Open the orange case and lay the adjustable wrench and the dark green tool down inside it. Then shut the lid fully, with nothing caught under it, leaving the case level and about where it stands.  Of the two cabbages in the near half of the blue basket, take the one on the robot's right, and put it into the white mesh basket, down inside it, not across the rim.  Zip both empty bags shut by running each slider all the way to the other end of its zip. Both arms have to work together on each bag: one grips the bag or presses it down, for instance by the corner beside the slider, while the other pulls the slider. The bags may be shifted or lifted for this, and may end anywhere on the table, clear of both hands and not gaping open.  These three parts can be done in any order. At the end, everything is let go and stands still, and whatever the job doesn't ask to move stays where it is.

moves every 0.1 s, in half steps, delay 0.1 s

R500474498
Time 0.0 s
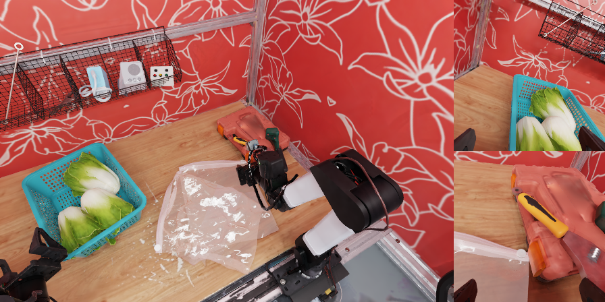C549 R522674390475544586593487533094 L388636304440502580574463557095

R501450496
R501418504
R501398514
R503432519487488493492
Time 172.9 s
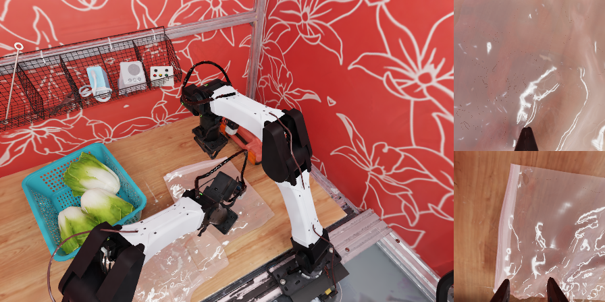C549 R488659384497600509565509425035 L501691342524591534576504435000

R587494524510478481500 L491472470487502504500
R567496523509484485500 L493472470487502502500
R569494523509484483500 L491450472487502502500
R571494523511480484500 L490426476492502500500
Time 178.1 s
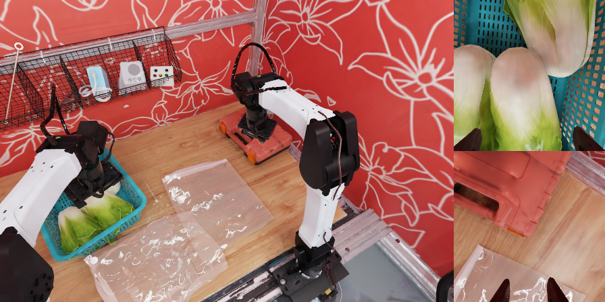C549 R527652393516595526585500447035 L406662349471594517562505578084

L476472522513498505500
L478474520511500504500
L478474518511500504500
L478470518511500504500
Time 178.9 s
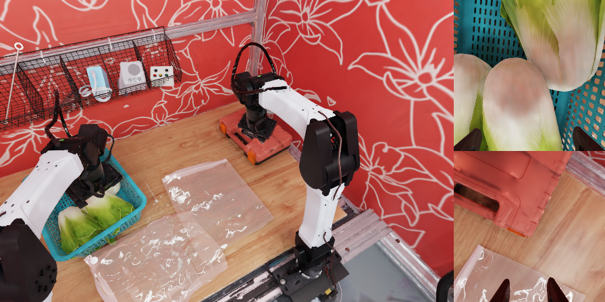C549 R527652393516595526585500447035 L404667351471594516562506578084

L483456513513498505500
L486454512513498505500
L484454511513498505500
L484454511513498505500
L486454512513498505500
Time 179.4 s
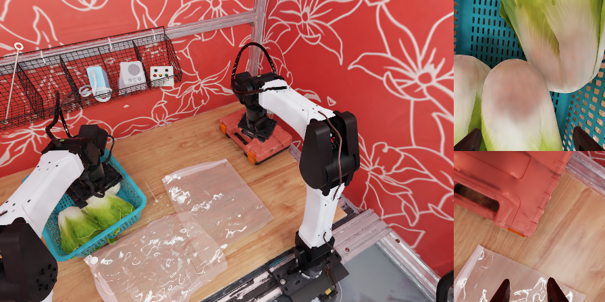C549 R527652393516595526585500447035 L403666352471594517562505578084

L490460508511500504500
L495466503509500504500
L498472500506500501500
L498476500
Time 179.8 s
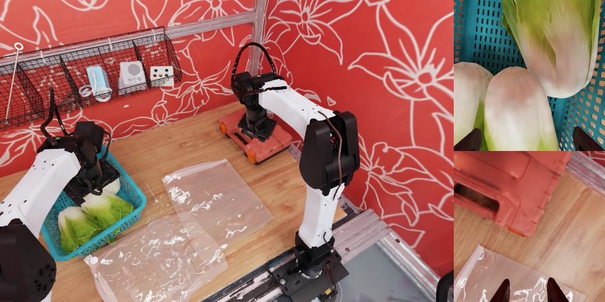C549 R527652393516595526585500447035 L402663353470593520562503579084

L500486500
L499496496
L499502496
L501504496
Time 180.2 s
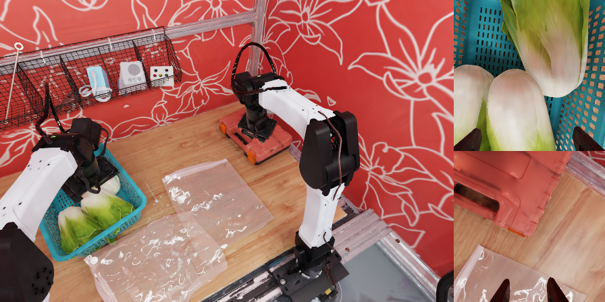C549 R527651393516595526585500447035 L402661354470593522562502579084

L501504496
L500504498
hold
hold
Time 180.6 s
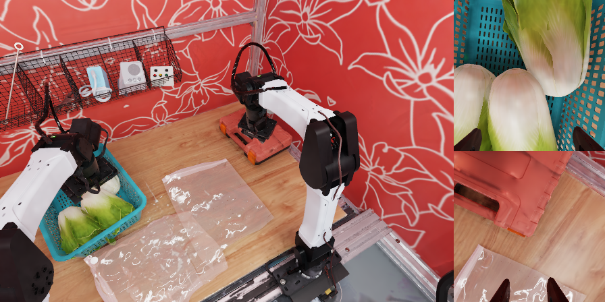C549 R527651393516595526585500447035 L402661353470593521562502579084

L494526497
L489548494500498500500
L483570491500496500500
L482576497502494500500
L486548508506496501500
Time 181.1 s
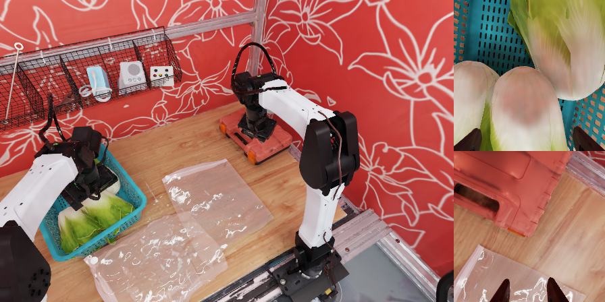C549 R527651393516595526585500447035 L399670350470594517560505580084

L489536516508498501500
L488536518508498501500
L492536511
L491542506
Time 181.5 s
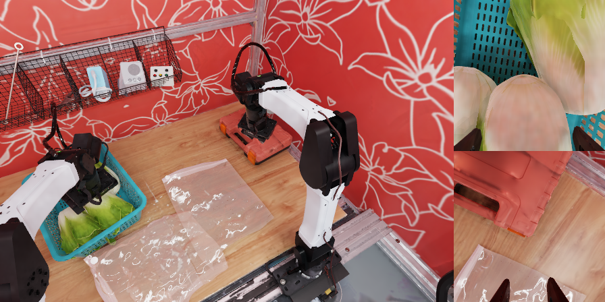C549 R527651393516595526585500447035 L398673352469593520559502581084

L490544508
L491550506
L493548503
L495552503
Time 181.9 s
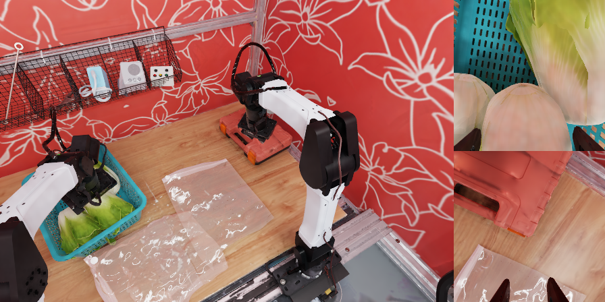C549 R527651393516595526585500447035 L396674353468592523559500581084

L498556502494502499500
L496560501492502499500
L496566499492500499500
L496566501492500499500
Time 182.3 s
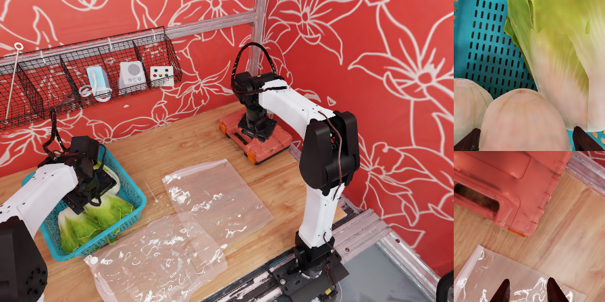C549 R527651393516595526585500447035 L395676354468592524559500581084

L498560500492500499500
L500554498492502499500
L501552496492502499500
L501552494490500498500
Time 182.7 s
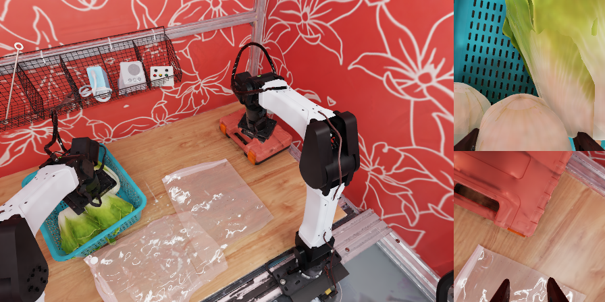C549 R527651393516595526585500447035 L395677355468592524559499581084

L501552492490500498500
L501552492490500498500
L501548492490500498500
L502538490490500498500
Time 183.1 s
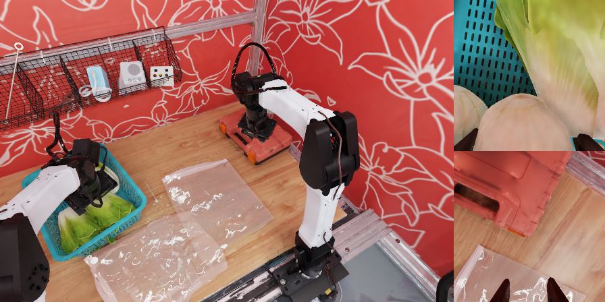C549 R527651393516595526585500447035 L395680355468592523559500581084

L501524492494500499500
L501502492
L501490494
L500488498
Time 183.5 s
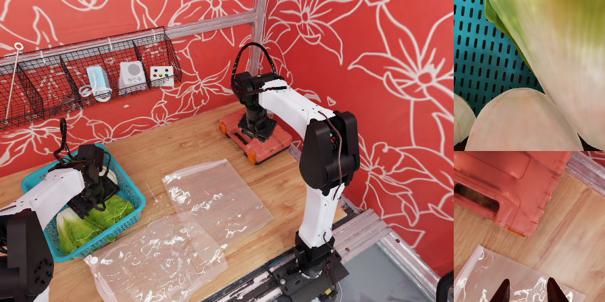C549 R527651393516595526585500447035 L395685354469593520559503581084

L500488498
L500488498
L500488498
L502488500
L500488500
L500488500
L502488500
L500488502
L500492502
L499496504
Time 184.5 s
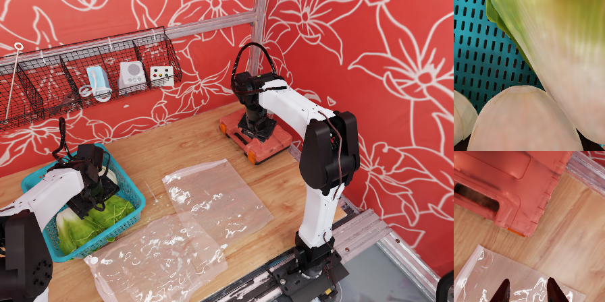C549 R527651393516595526585500447035 L395684354469593520559502580084

L499496504
hold
L500498502500500500495
L499498504500500500495
L499498504500500500494
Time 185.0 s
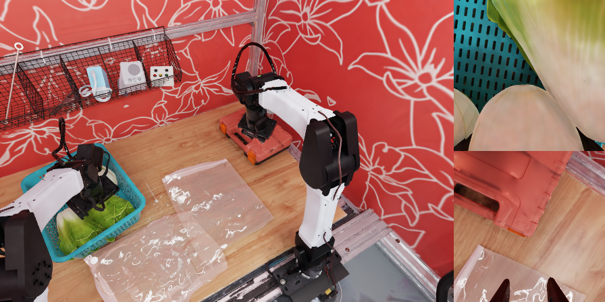C549 R527651393516595526585500447035 L395684353469593520559503580080

L499496506502500500494
L499496506502500500494
L499498506502500500494
L499498506502500500494
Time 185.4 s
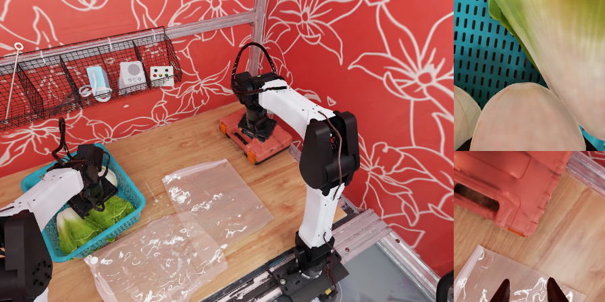C549 R527651393516595526585500447035 L395684353469593519559503580074

L499498508502500500494
L499498506502500500494
L499500506502500500494
L501502504502500500495
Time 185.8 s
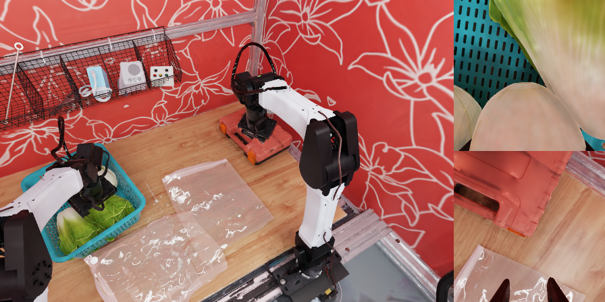C549 R527651393516595526585500447035 L395683353469593519559503581071

L501502504502500500507
L501502504
L501502504
L501502504
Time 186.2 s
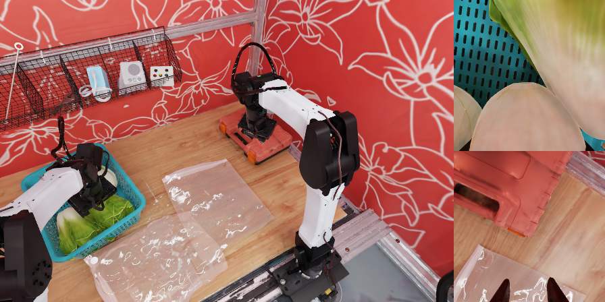C549 R527651393516595526585500447035 L395683353469593520559503581071

hold
hold
hold
hold
hold
